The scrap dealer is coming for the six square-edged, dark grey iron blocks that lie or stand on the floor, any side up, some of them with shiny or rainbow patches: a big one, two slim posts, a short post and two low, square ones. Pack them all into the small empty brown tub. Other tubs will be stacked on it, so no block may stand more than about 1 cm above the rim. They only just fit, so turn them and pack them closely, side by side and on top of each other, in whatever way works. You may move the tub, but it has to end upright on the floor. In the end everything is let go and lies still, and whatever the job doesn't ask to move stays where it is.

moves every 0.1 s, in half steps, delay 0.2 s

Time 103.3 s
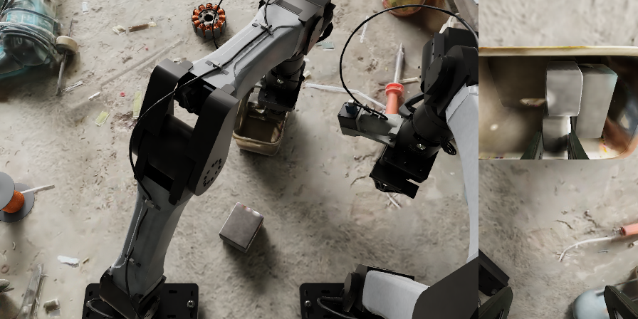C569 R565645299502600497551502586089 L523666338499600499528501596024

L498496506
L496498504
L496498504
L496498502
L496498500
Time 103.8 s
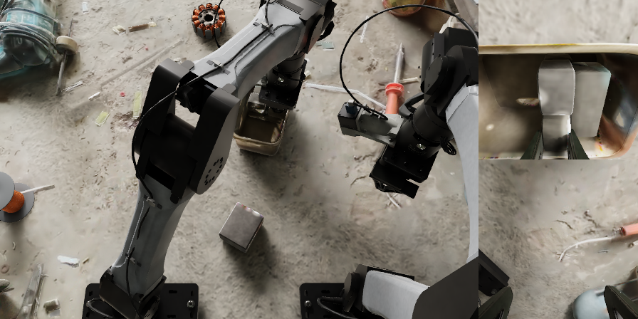C569 R565645299502600497551502586089 L524666338499600499528501596024

hold
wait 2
L500498498500500500514
L500498500500500500506
hold
hold
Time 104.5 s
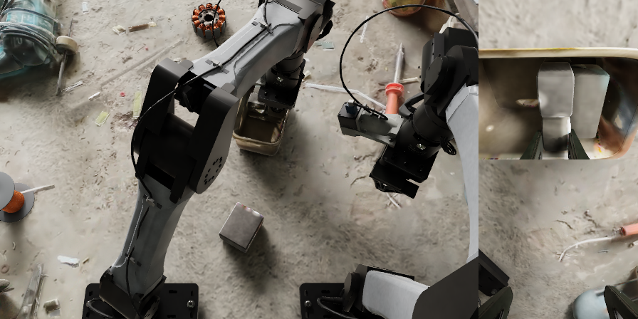C569 R565645299502600497551502586089 L523666339499600499528501596024

hold
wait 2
L505486508504500498500
L509472513506500498500
L507464512506500498500
L505464508
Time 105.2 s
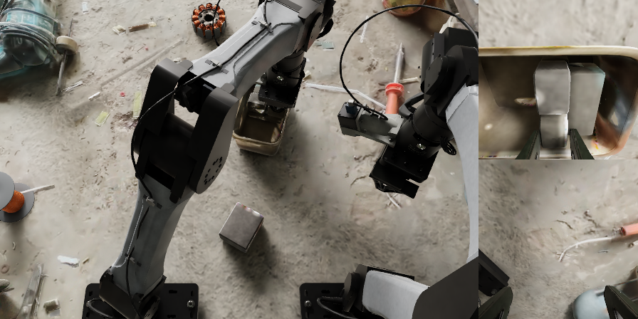C569 R565645299502600497551502586089 L524665339500600500528500596029

R490500497 L488460499
R477500494 L474450496
R459502487 L456438499502500500540
R448502480 L444428498502500500540
R450504476500506500500 L446422500506500498540
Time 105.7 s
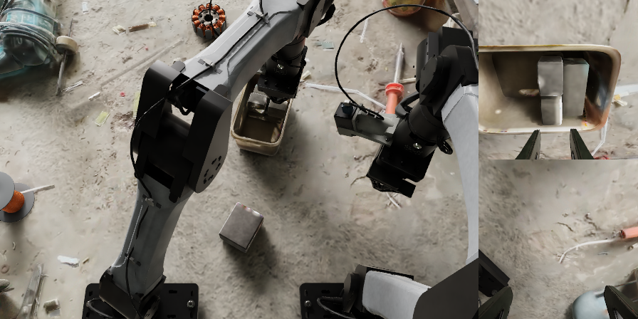C569 R563645299502600497549502587089 L523659340500600501528499596029

R440506472498510500500 L440436500508502497524
R429508467498510500500 L430454497506504498512
R421508464498510500500 L415472488
R450506472498512500500 L435490485
R450506474498514500500 L439500484496506502500
